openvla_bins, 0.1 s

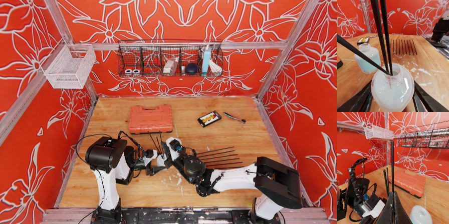R -22 142 755, -63 -59 50, 77 -49 40, 2. L -31 252 882, 96 -6 27, 22 74 -63, 68. Camera 877, 0 -65 -76

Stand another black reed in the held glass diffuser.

128 130 130 128 128 128 0 128 128 128 128 128 128 163
